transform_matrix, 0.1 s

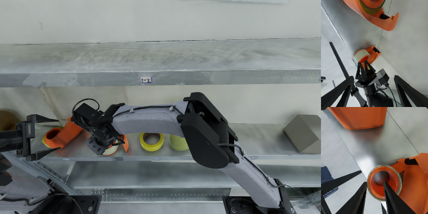R 211 240 65, 28 43 -86, 84 -55 0, 39. L 187 370 158, 61 -51 -61, 76 14 64, 91. Camera -90 -5 557, 72 2 -69, 1 -100 -1
right matrix: 0.469 0.836 0.284 0.211 0.717 -0.549 0.430 0.240 0.516 0.002 -0.857 0.065; gripper: 0.039
left matrix: 0.242 0.758 0.605 0.187 0.847 0.139 -0.513 0.370 -0.473 0.637 -0.609 0.158; gripper: 0.091

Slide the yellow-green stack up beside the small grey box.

right matrix: 0.470 0.831 0.297 0.203 0.698 -0.556 0.452 0.231 0.541 -0.005 -0.841 0.103; gripper: 0.040
left gripper: 0.092
